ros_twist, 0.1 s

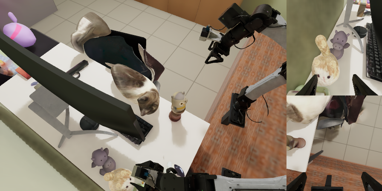R 273 -272 297, 43 1 -90, 2 -100 -1, 95. L 404 323 182, 88 8 -46, 9 -100 1, 61. Camera 354 380 852, 20 -49 -85, -93 -37 0

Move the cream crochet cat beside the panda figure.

right_twist: {linear: {x: 0.000, y: 0.000, z: 0.000}, angular: {x: 0.00, y: 0.00, z: 0.00}}
right_gripper: {position: 0.095}
left_twist: {linear: {x: 0.074, y: 0.077, z: -0.027}, angular: {x: 0.00, y: 0.03, z: 0.07}}
left_gripper: {position: 0.060}
